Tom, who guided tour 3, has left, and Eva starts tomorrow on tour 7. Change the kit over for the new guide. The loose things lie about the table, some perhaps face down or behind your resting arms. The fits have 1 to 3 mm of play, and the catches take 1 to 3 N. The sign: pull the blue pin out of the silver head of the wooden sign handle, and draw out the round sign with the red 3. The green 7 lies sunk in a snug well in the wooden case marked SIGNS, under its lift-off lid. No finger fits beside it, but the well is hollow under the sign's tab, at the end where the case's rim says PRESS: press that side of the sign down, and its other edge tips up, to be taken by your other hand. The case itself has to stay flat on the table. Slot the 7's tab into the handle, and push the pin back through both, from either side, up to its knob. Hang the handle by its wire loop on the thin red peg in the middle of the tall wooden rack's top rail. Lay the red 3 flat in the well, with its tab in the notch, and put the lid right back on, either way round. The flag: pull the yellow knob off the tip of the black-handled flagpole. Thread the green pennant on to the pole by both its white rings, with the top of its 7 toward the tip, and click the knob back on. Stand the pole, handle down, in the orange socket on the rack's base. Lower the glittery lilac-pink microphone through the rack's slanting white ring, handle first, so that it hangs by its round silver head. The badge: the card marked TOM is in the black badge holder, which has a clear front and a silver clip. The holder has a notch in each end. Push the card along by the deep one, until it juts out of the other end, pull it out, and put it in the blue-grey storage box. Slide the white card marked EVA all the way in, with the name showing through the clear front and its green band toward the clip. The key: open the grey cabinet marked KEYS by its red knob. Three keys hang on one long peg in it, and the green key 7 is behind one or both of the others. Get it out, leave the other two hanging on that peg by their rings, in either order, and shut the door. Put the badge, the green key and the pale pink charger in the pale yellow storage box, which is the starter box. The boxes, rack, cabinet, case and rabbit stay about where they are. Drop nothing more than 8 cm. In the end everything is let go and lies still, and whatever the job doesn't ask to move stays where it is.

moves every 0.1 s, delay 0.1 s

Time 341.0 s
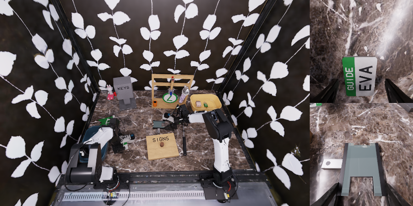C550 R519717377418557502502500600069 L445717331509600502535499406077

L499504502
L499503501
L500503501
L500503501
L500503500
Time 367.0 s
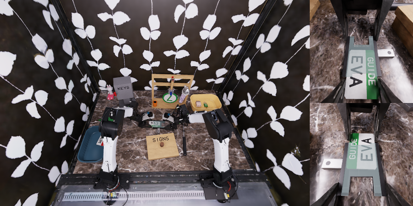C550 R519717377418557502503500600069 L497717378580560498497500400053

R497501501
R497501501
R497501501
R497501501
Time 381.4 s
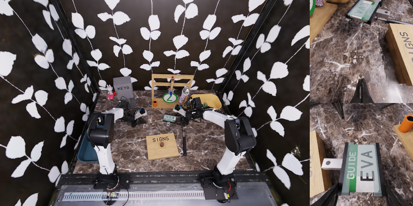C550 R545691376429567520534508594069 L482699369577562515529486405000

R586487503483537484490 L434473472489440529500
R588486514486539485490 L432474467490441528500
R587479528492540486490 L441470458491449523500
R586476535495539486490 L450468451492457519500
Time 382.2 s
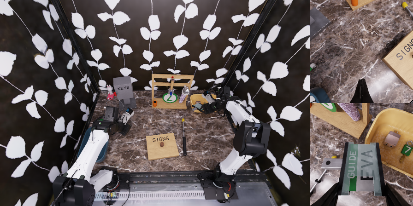C550 R597684395474586544592508539069 L463679349533582546584497446000

R572505554496537491490 L498498500502501503500
R569505557498534492490 L497498501502501503500
R556513550500526493490 L497498501502500502500
R544522541500518494490 L497497502503500502500
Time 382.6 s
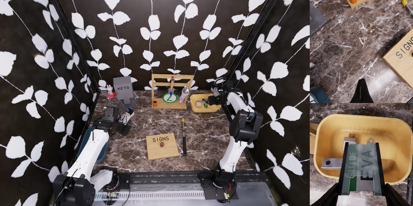C550 R616688415494588547600503508069 L463679349533582546583497445000

R525535523500509496490 L497497502503500502500
R513542517502503497490 L497497502503500502500
R508534511504501497490 L498497502
R508526511505501497490 L498498502
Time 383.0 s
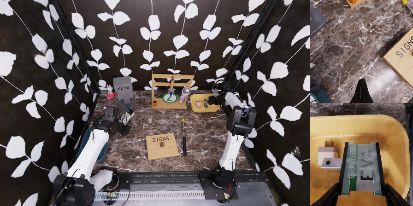C550 R619702418497590543600503502069 L462679349533582546583498444000

R508512512505501497490 L498498502
R508502512505501497490 L499499502
R507500508504501497490
R506500506503501497490
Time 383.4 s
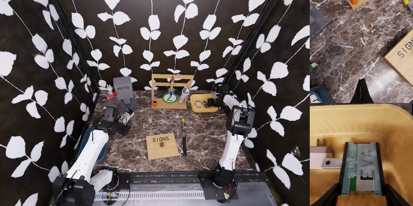C550 R620705419498589545600502501069 L462678349532582548583500445000

R506501505502501497490
R506499505502501497490
R506499506502501497490
R506499505502501498490
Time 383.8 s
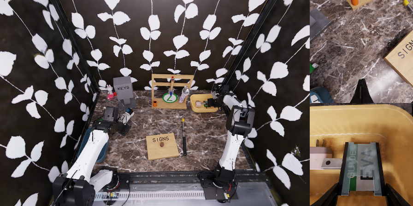C550 R620706419498589546600502501069 L462678350532582548583500445000

R505500504
R504500502
R503500501
R502499501
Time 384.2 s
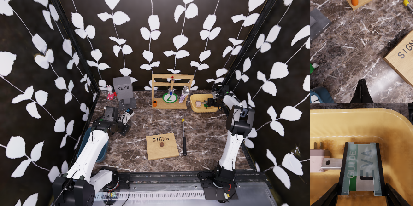C550 R621706420499588547600500501069 L462678350532582548583500445000

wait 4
R500498501
hold
R500498501
hold
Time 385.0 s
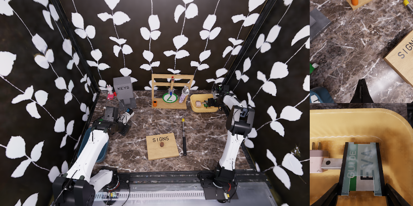C550 R621706420500588547600500500069 L462678350532582548583500445000

hold
hold
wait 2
R499501499499499500514
R499500499499499500511
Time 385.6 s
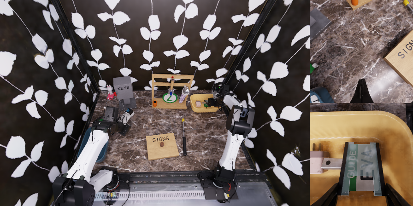C550 R621705421500588547600500500071 L462678350532582548583500445000

R499501499499500500508
R499504496
R498506495
R499506495
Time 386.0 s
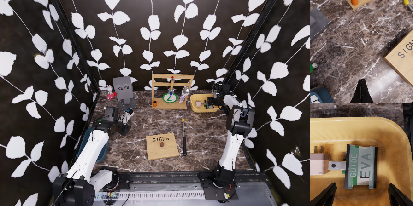C550 R622704422500587548600500500080 L462678350532582548583500445000

R499506495
R499505496
R499505496
R499504497
R499504498
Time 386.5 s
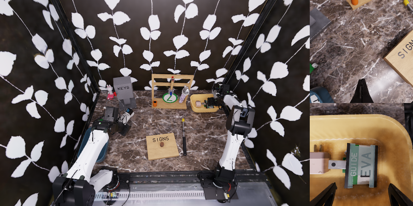C550 R621705421500588547600500500080 L462678350532582548583500445000

R499502499
hold
hold
hold
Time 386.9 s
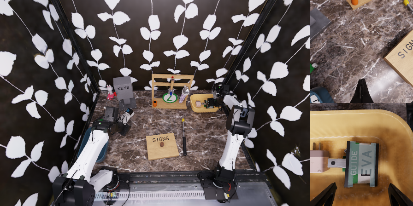C550 R621706420500588547600500500080 L462678350532582548583500445000

hold
R500485497499500500500
R500469494498500500500
R498455490497500501500
R497443490498500501500
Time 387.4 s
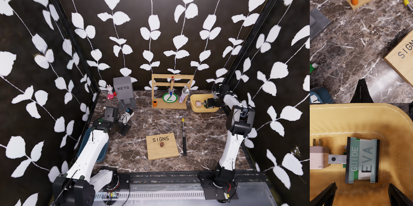C550 R621703419499590543600501500080 L462678350532582548583500445000

R481448473496500503500
R466455457494500505500
R453463440492502507500
R442468436492503508500
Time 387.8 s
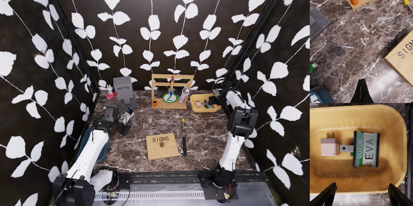C550 R615694408496593536600504500080 L462678350532582548583500445000

R440476436492505508464
R443482439492508507464
R445489440492511506480
R446493440492514505500
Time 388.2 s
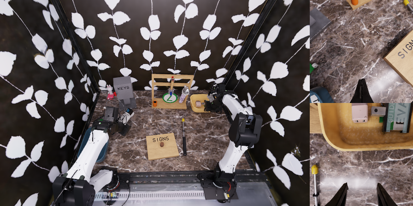C550 R596691388491596525599510497044 L462678350532582548583500445000

R447497439491514504500
R449499439491514503500
R450504440492513501500
R451508439492513499500
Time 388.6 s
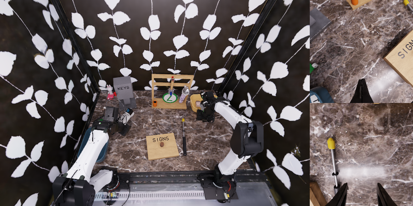C550 R578695367490599513599511489044 L462678350532582548583500445000

R452513440492512498500
R454516442493513497500
R455519443494508496500
R455521445495504495500
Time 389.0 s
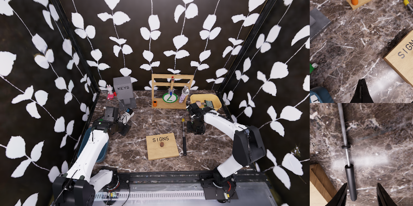C550 R561703346496600500599505485044 L462678350532582548583500445000

R470510467499499497500
R486501488502496499500
R499496503503499500500
R503495504
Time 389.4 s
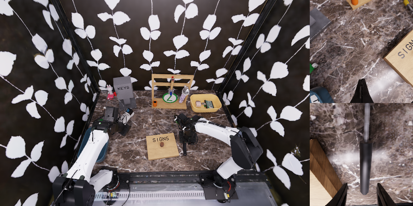C550 R553707337497600498600502490044 L462678350532582548583500445000

R503495502
R503495502
R503495502
R503495502
R503495501
R502495501
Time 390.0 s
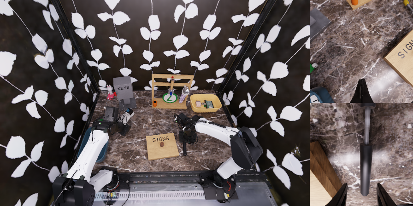C550 R553707337498600499599502490044 L462678350532582548583500445000

R501496500
R501496500
R500496500
R500498500
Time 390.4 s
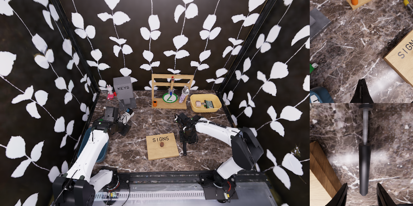C550 R554706337498600500600502490044 L462678349532582548583500445000

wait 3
R500513502
R501526503502500501500
R501534502
R501537501
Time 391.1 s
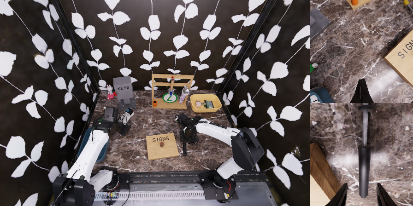C550 R555710337498600501599502490044 L462678349532582548583500445000

R499530502
R499524502500500500500
R500516500
R501512499
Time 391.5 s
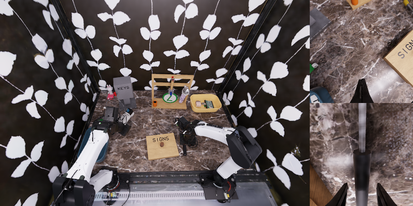C550 R554715337497600502599503490044 L462678349532582548583500445000

R502511497
R502510497497500499500
R502510497497500498500
R502510497497500498500
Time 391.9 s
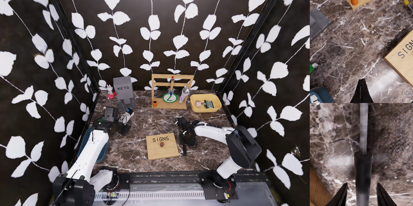C550 R555716337497600502599503490044 L462678349532582548583500445000

R501509497
R501507497
R500504498
R500503498
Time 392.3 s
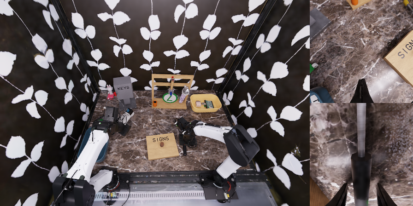C550 R555717337498600500599502490044 L462678349532582548583500445000

R500502498
R501501498
hold
hold
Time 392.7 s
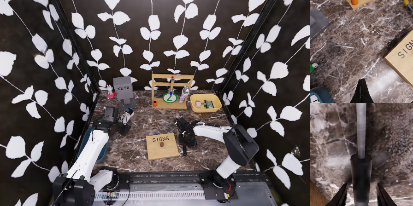C550 R555718337498600500599502490044 L462678349532582548583500445000

R500500499500500500465
R500500499500500500465
R501500499500500500481
R502500499500500500489
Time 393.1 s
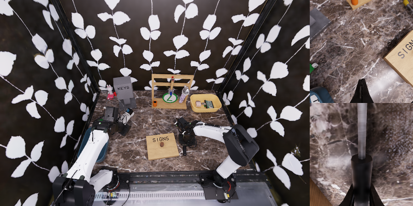C550 R555718337498600500599502490022 L462678349532582548583500445000

R502500499500500500489
R501500498500500500488
R501500498
R501500498
R501500499
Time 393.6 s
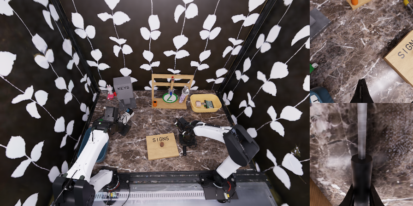C550 R555718337497600501599503490022 L462678349532582548583500445000

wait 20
R503485495498500498490
R506470492496500497490
R507456491495500497490
R503445495497500499490
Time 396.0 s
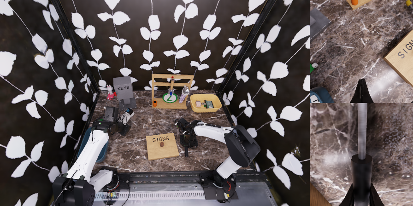C550 R558714333503600494599496490022 L462678349532582548583500445000

R496442503501500501490
R493443507503500503490
R490460513506500505490
R487476518509500507490
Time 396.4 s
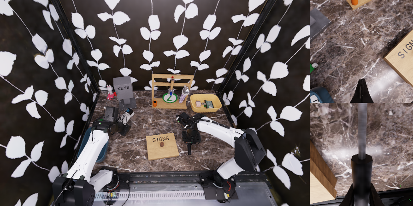C550 R558699333504600493599496490022 L462678349532582548583500445000

R488487516508500506490
R488490515508500506490
R488490516508500506490
R488490516508500506490
R488490516508500506490
R488490516508500506490
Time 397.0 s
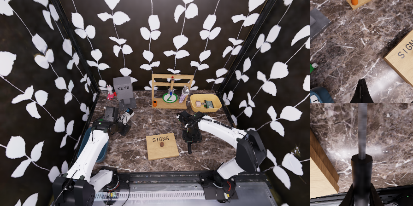C550 R558698333503600494599496490022 L462678349532582548583500445000

R489490515507500506490
R491491512506500504490
R494495507503500503490
R497498503
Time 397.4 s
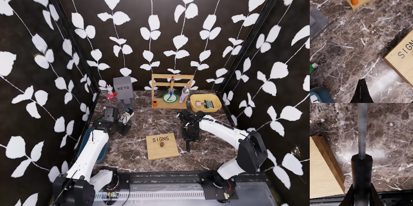C550 R555695337498600500600502490022 L462678349532582548583500445000

hold
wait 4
R503496518515493493490 L517485506501507498540
R505490537530486486490 L533469512503514495540
R500480558546479483490 L547454518506520492540
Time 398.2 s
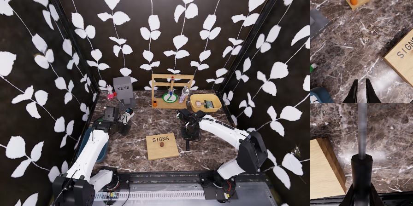C550 R555694340501600508600499495022 L465676350535582546581499441039

R495472571554476482490 L552447521507523490517
R489467572556473482490 L554448517506525490510
R483462570556470483490 L555450514505526490500
R481455562555471484490 L555452510504527490500
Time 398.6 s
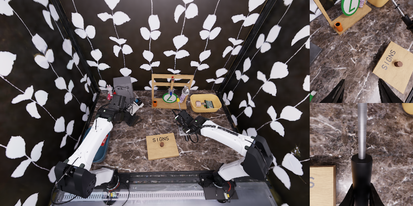C550 R551688356503584555596483521022 L482659359553574542564497423055

R480448557555473486490 L553453507504528490500
R480440550556475489490 L551454509504526492500
R480434544558476491490 L549455511505525493500
R489430537560480490490 L533471509504516496500
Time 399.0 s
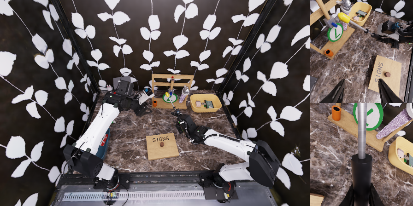C550 R545681368489553584583458537022 L498643365569566531543498410055

R498425532563483490490 L516488506502508498500
R505430527563485489490 L503501500500503500500
R508438522563484487490 L502501500
R501469521554478484490 L502500501
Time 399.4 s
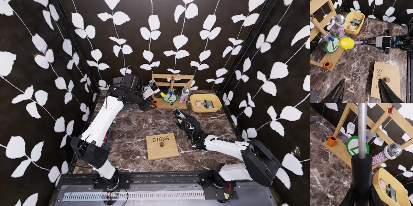C550 R545671377479517596574438527022 L501640366571564528537500407055

R493493520546471482490 L502500501
R497513516526478487490 L502500501
R502527510508488493490 L502500501
R500509499504494499490 L502500501
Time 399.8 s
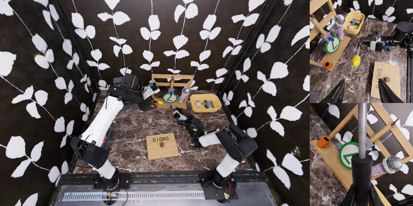C550 R548682387466506594558423526022 L501640366571564528537500407055

R497492496505496503490 L502500501
R498489496506497503490 L501500502
R499491496505498503490
R499491496505499503490
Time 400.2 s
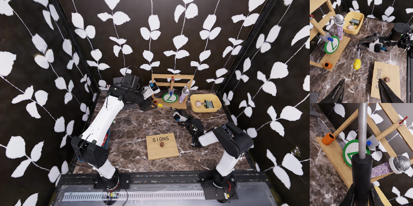C550 R547682386464506593557423527022 L502640366572564527536500407055

R499491496505499503490
R501493496504500503490
R501495497503500502490
R501498498
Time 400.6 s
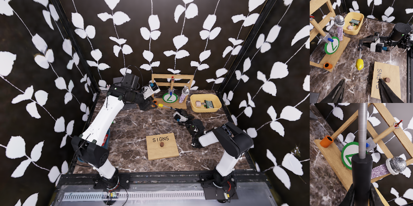C550 R547680385463502593559423525022 L502640366572564527536500407055

R500499500
hold
R500503500
R500502500
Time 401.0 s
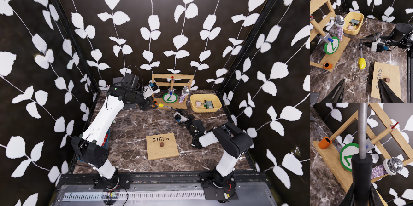C550 R547679385463500593559423524022 L502640366572564527536500407055

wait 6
L506505502
L512510505501499499500
L515514508
L517517510501498498500
L514515511501497499500
